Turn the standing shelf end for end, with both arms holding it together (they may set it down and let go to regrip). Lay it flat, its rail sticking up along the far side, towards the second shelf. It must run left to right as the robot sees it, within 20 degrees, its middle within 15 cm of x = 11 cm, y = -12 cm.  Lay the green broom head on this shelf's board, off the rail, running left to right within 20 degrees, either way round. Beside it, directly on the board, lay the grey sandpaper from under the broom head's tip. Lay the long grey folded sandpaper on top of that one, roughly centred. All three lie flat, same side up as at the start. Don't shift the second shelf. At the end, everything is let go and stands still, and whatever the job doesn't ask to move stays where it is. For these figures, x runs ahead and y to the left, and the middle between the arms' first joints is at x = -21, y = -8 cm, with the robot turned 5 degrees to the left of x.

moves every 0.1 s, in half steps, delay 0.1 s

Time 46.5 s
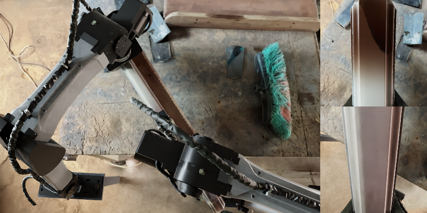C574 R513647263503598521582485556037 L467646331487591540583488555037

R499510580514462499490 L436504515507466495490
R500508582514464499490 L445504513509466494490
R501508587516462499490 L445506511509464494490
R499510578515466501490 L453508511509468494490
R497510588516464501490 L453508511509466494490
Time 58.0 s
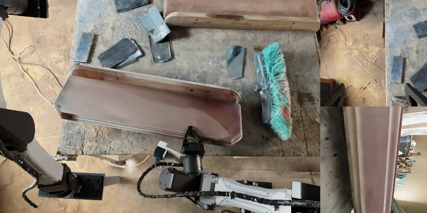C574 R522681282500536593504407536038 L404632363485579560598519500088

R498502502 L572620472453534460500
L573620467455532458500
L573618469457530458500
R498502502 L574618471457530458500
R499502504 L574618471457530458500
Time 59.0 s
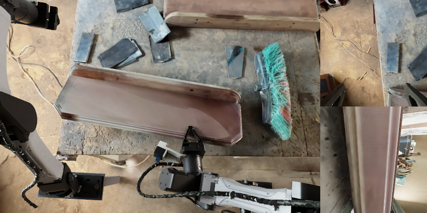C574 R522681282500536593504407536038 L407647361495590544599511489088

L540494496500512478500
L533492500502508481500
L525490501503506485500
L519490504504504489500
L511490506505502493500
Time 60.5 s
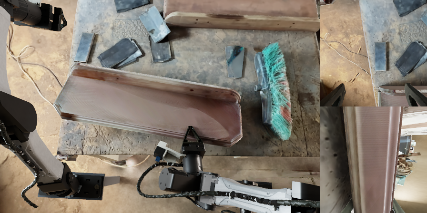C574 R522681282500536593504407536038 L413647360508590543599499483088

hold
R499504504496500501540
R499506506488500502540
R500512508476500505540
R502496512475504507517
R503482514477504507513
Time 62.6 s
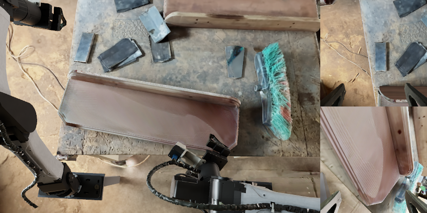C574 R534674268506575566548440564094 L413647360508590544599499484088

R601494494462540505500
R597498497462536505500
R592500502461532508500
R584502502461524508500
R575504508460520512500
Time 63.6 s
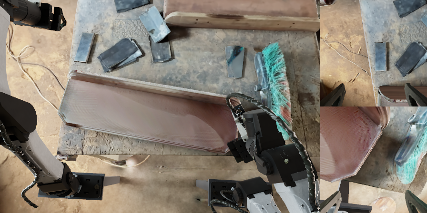C574 R568671274519593531587469539094 L413647360508590544599499484088

R532504528483508520500
R532506530482510522500
R531502524485512519500
R536504530485516519500
R538510529482518522500
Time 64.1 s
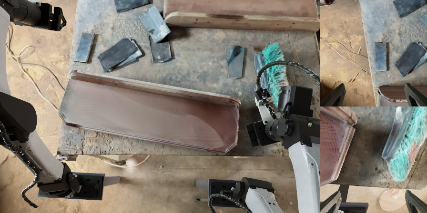C574 R579672281516597517595480526094 L413647360508590544599499484088

R533504524485518519500
R537508523484520522500
R534510518484520522500
R530508519484520522500
R524516509483518520500
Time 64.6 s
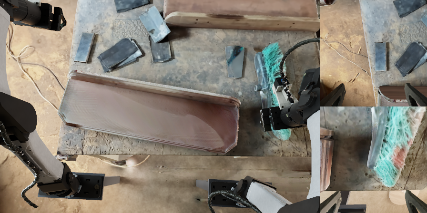C574 R591673288510599508599489510094 L413647360508590544599499484088

R513518502485516519500
R508520498485516519500
R505518497487516519500
R501516496489512518500
R493516493491508516500
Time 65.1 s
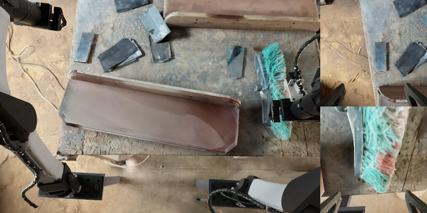C574 R597675292506600502600494501094 L413647360508590544599499484088

R486520491491504514500
R482522489493504514500
R484526491492504512500
R484528489492502512500
R483526487492502512500
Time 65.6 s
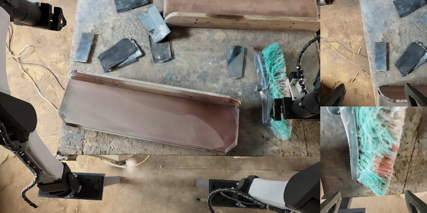C574 R599677293505600502600495498094 L413647360508590544599499484088

R480524483490502512500
R480520482490502512500
R480520482491502514500
R480520480491502514500
R480520482491502514500
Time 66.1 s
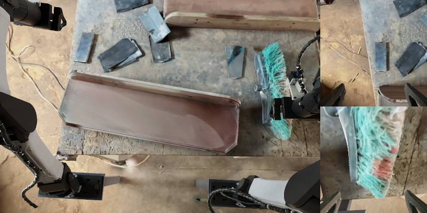C574 R599678293504600502600496498094 L413647360508590544599499484088

R480516482492500512500
R485508487493500507500
R490502490497500505500
R495500495
hold
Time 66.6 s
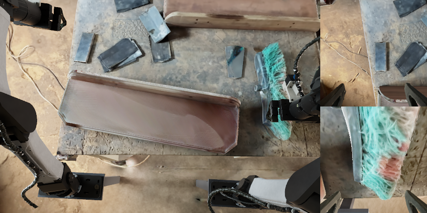C574 R597680291500600499600500497094 L413647360508590544599499484088

hold
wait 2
R504502499
R508502500500502498500
R508508500
R509514502
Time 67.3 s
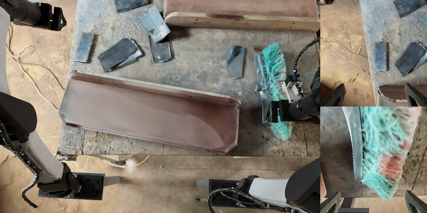C574 R597680291499600499600501497094 L413647360508590544599499484088

R507516503
R507518503
R507518507
R507518507
R510518508
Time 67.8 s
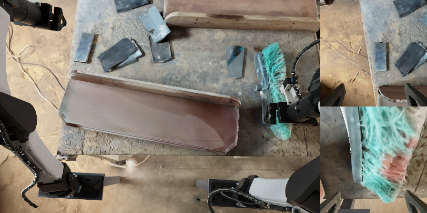C574 R596683289498600497600502497094 L413647360508590544599499484088

R510518508
R510516508
R508518509
R508520509
R508518509
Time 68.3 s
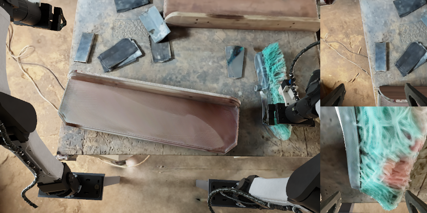C574 R596686289498600497600502496094 L413647360508590544599499484088

R508518509
R508518509
R507520507
R505524507
R500500500
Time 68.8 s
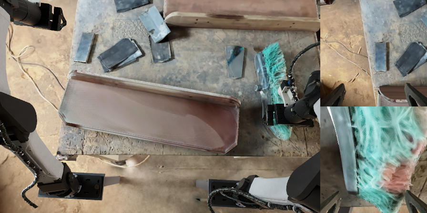C574 R597688290499600498600500496094 L413647360508590544599499484088

R500500500
R503492504
R503492505
R508492511
R513492514508500498500
R513492514507500496500
R511496514507500496500
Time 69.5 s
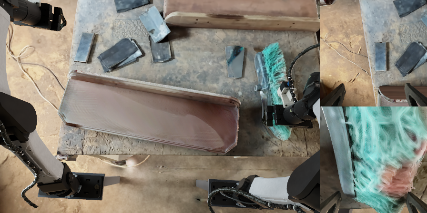C574 R597689289499600497600501495094 L413647360508590544599499484088

R507500515505498497500
R507504513505498497500
R507510513
R506512511
R504514509
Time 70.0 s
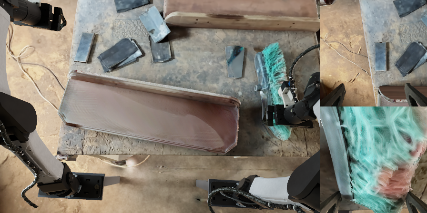C574 R598690290499600499600501495094 L413647360508590544599499484088

R504514509
R504514509
R506510509
R506508509
R504504509
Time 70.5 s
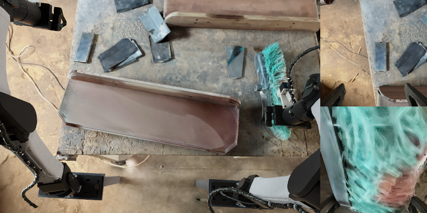C574 R598692290499600499600501495094 L413647360508590544599499484088

R504504507
R504504507
R504504507
R504502507
R503500505
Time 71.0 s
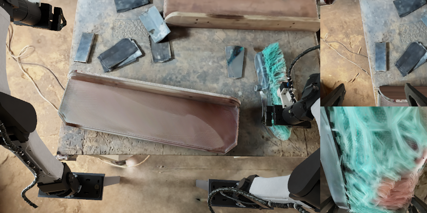C574 R598692290500600499600500495094 L413647360508590544599499484088

R501500504
hold
hold
hold
hold
R500498500500498500460
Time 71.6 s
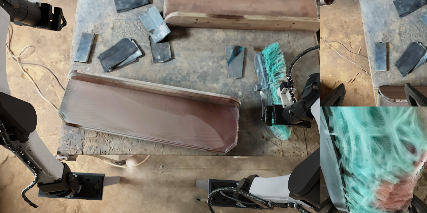C574 R598692291500600500600500495094 L413647360508590544599499484088

R500498500500500500460
R502498500500500500460
R500498500500500500460
R500498500500500500460
R500476500
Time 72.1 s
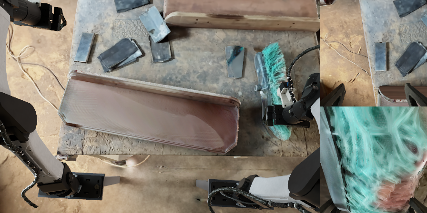C574 R598692291500600500600500495086 L413647360508590544599499484088

R500454500
R495418497505486503490
R491390494509474506490
R482372489518460509490
R471368485521452512490
R451380479521448514490
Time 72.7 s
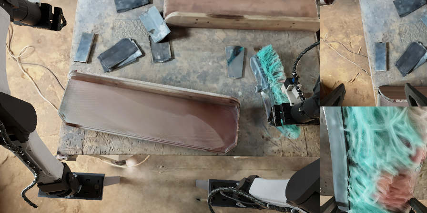C574 R597676289497600502599503510086 L413647360508590544599499484088

R436394476517444515490
R419410471517442515490
R409418473519442515490
R396434478519444513490
R392444480518448511490
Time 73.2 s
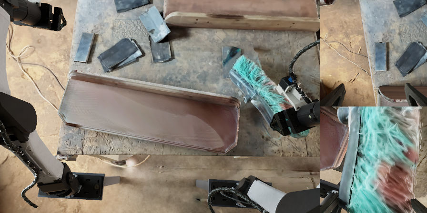C574 R588663285490599507592507539085 L413647360508590544599499484088

R406456486516458509490
R396472480511460512490
R382486468503460516490
R367494457497458517490
R390504446488468521490
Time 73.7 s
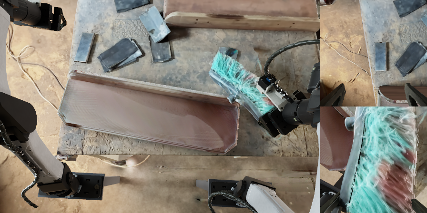C574 R572655288493597522577492563085 L413647360508590544599499484088

R397514441481474518490
R406520445482478512490
R392522448483470507490
R419518449485478505490
R425522452484478501490
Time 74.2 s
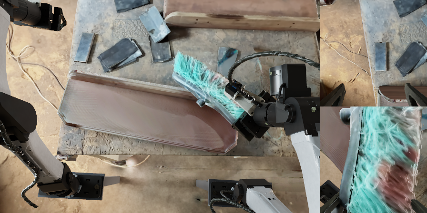C574 R555656287485597521566494575085 L413647360508590544599499484089

R423528452483478497490
R410530457485474495490
R434526464485480495490
R444524485491488494490
R440522497496490493490
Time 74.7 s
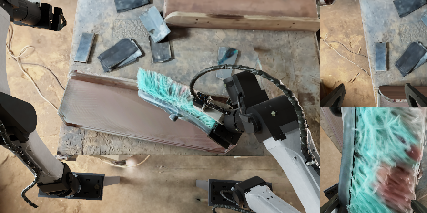C574 R539660281483598511552499585084 L413647360508590544599499484089

R424524505500486492490
R436516506501488496490
R437508523505494497490
R426500537513494502490
R408504543512488500490
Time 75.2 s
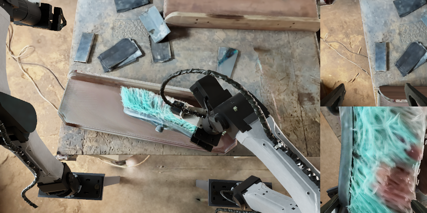C574 R527666280491600503541501591084 L413647360508590544599499484089

R423504534511490502490
R427504535508492498490
R427504535507490496490
R414510539505486495490
R434508529504490497490
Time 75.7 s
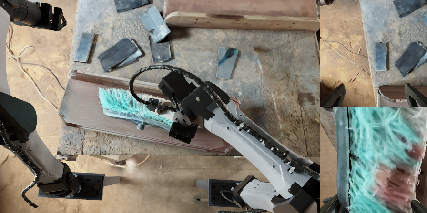C574 R513670285493600503532499595084 L413647360508590544599499484089

R437508531503488495490
R435508533501486494490
R424510537500484492490
R442510528501486494490
R455508519498488492490
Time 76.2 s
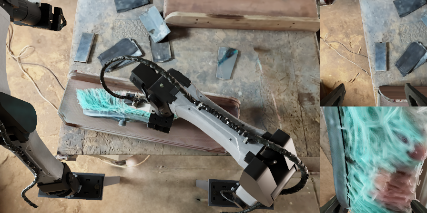C574 R497675293497600501523499597083 L413647360508590544599499484089

R465502517498488492490
R461502520498488492490
R473504509499490494490
R490502500501494496490
R499500496
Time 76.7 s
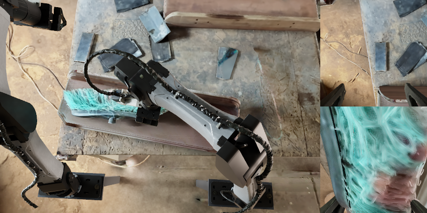C574 R491677296500600499519501598083 L413647360508590544599499484089

R501508496
R501514496
R501514494
R503516493
R501518494
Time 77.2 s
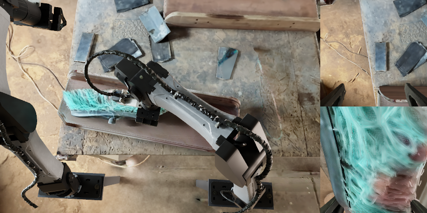C574 R491678297500600499518501598083 L413647360508590544599499484089

R503520493
R503520493
R503522493
R503518493
R503514493
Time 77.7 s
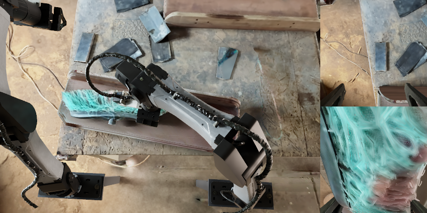C574 R491681297499600500518500598083 L413647360508590544599499484089

R503508493
R503508493499498494490
R503508493499498494490
R503508493499496494490
R501508494
R501508494
R501504494
R503502495
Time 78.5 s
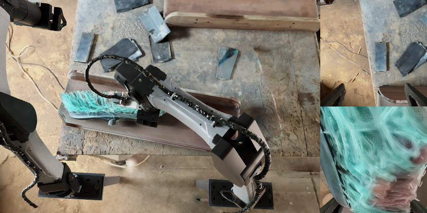C574 R491682296501600500517499598083 L413647360508590544599499484089

R503502495
R503502495
R503502495
R503502495
R504502497
R504502497
R503502495
R504500497
R504502497
R504502497
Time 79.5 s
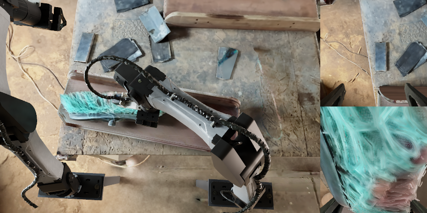C574 R491682296501600501516499599083 L413647360508590544599499484089

R504500497498502500514
R504502497498502500511
R504502497498502500510
R497498505
R491492508505504505500
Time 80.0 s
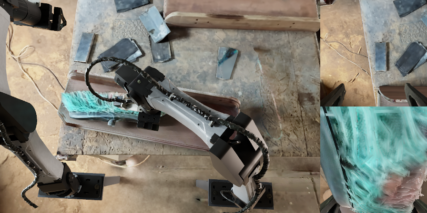C574 R492683295504600498515501599093 L413647360508590544599499484089

R490492510505504507500
R490472510505504507500 L500506502
R491452508505504505500 L503514504498500500500
R491428508503504505500 L505522505496500501500
R491410508505504505500 L506526509
R509408515503510505500 L509536513496502501500
R529414521500518502500 L509544516494500501500
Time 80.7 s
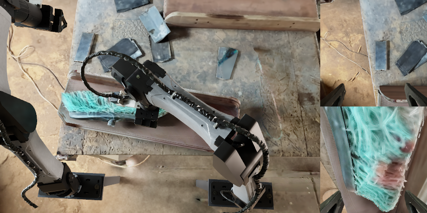C574 R490675296502600499515500599093 L413649359508590542599499484089

R552432535498530502500 L512544520494500501500
R567446552498540502500 L512552522494500501500
R567464548498538500500 L512552518492500502500
R563466549500538502500 L510554518492500502500
R559468552503540504500 L510554520492500502500
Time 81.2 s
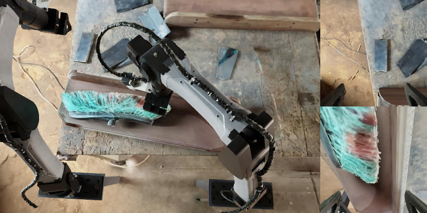C574 R500667303502600496533503594093 L414655360507592539599500483089

R550472545503536504500 L510550518494500499500
R555478550503538504500 L511556516492500500500
R560482555503542504500 L511558516492500500500
R552488549503538504500 L511552516492500500500
R555496552502540502500 L513556516492500500500
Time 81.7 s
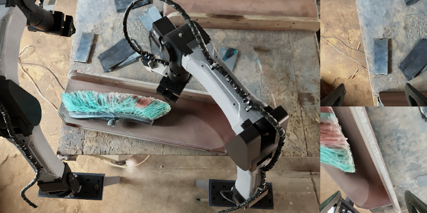C574 R513664313499600496556504583093 L415662362507593536599500483089

R558500554502540502500 L513558516492498502500
R549500552502536502500 L511552516494498501500
R556504554502538502500 L513554516492500502500
R560506557502542500500 L511558516492500500500
R552506549502538500500 L511554514492500500500
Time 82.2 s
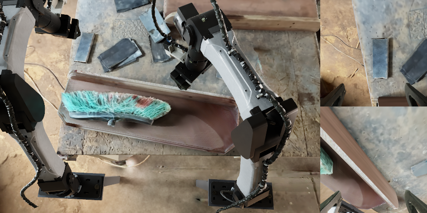C574 R523666320499600495571505570093 L417668364506594533599500483089

R557512552504540499500 L511554514492498500500
R561514551504542499500 L511552516492498502500
R553512551506538499500 L513546516494500501500
R558518556506540499500 L511546516494500501500
R561520559508542498500 L512542518
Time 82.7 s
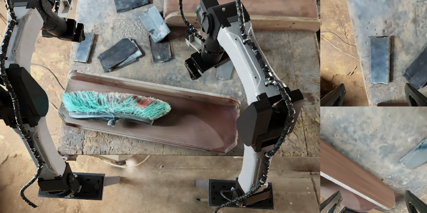C574 R534670327498600492586505551093 L418676365506596528598499483089

R554518557510538498500 L510536518496498501500
R560522557510540498500 L510538518
R563524559509542496500 L509538516496500501500
R556522556509538496500 L509534515
R563528559511540496500 L509530515496500501500
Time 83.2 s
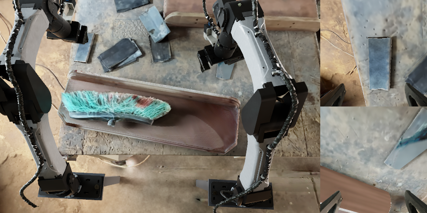C574 R545676335498600492595505530093 L419681366505597525598499483089

R562528555511540494500 L509528515
R561526553511538494500 L509526515
R545516544511528494500 L508522511
R538512539511524494500 L508520511
R536508538511522494500 L508520511
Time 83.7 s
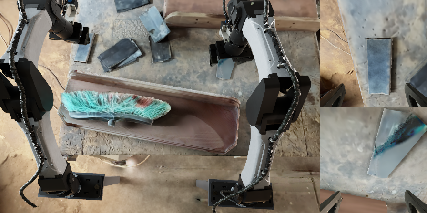C574 R554682341497600493599504510093 L419684367505597524598499482089

R538510537511522494500 L506520511
R536510536511520494500 L508522511496500501500
R537508531509518494500 L508524509
R534506530509516494500 L507522507
R530506529509516494500 L507520503
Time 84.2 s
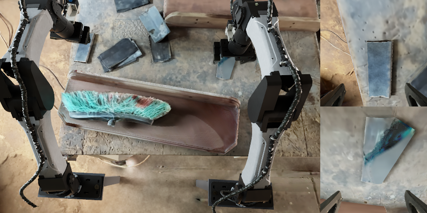C574 R558685343497600495600503501093 L420684368505597525598500482089

R528506529509514494500 L507518503
R530504529509514494500 L507520503
R528502527509512494500 L507520505
R523498526509510494500 L507520505
R519496523509508494500 L507520505
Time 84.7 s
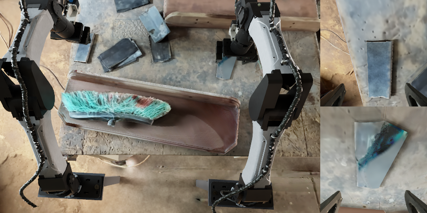C574 R560687345497600495600503496093 L420685368505597524598500482089

R516494521509506492500 L507518505
R516496521507506493500 L507516505
R516496519507506495500 L507514503
R513496516505504495500 L504510501
R512498508
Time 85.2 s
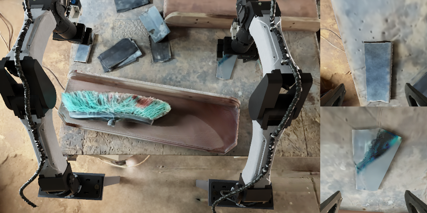C574 R561686347498600498600502494093 L421687368505597523598499482089

R507498505
hold
hold
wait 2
R494506501500510502500 L502506498
R487512505500520502500 L505512497
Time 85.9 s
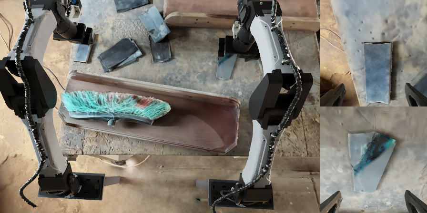C574 R563686348500600499600500492093 L421687369505597523598500482089

R483520505500528502500 L508520498
R479526506500532502500 L510528498
R480532504500526502500 L509532496
R480538500498518502500 L507534496
R481534496498508500500 L504526497
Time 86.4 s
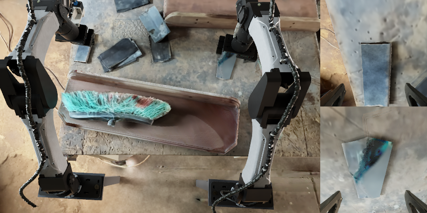C574 R562689349500600500597500476093 L422690368505597523598499482089

R485534497 L504526499
R487532496 L502530500
R489530496 L504532497
R491530494 L503534495
R491530494 L503534495
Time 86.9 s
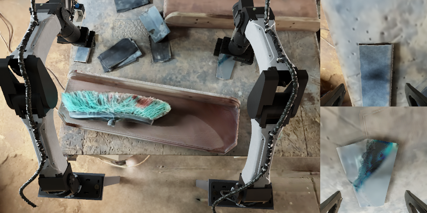C574 R561694349500600500596500473093 L422693369505597523598500483089

R491526494 L504530497
R491524494 L504528497
R491522494 L504526497
R491520494 L503522495
R490516492 L503520495
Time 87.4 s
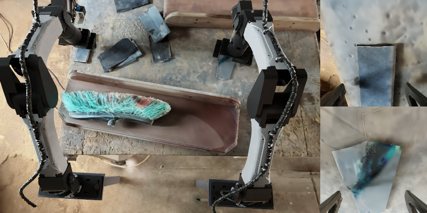C574 R561696350500600501596500473093 L422695369504597524598500483089

R490514490 L503518493
R490512490 L503518493
R490512490 L503518493
R490512490 L503516493
R490510492 L503514493
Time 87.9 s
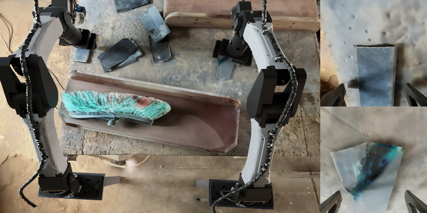C574 R561698349500600500596500473093 L422697369504597524598500483089

R493504495 L501510496
L501510494
L501510494
L501510496
R500502500 L501510494
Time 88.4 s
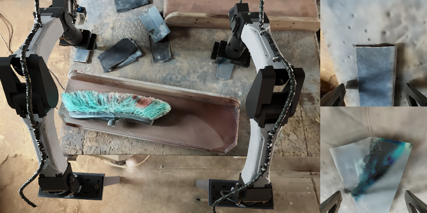C574 R560698349500600499597500474093 L422697369504597524598500483089

R502506500 L501510494
R502506500 L501510494
R500504500 L501510494
L501510494
L501510494
L501510494
R502504500 L501510494
L501510494
L501510494
L501510494
L501510494
L501510494
R500504500498500502460 L501510494498500498460
